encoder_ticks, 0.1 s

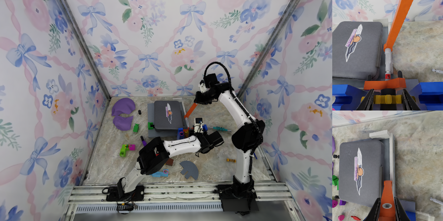R joints 17 121 126 -64 -11 20, 486 -122 231, 42 34 -85, 7 -94 -34, 20. L joints -67 125 101 -41 -57 -55, 322 -89 152, 86 12 -49, 8 -99 -9, 39. Camera -116 85 900, 62 -1 -78, -1 -100 0
2242,3426,3481,1322,1926,2273,20,1281,3466,3194,1580,1395,1421,39

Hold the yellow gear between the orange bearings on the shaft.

2242,3426,3481,1322,1926,2273,6,1281,3499,3190,1586,1393,1424,26
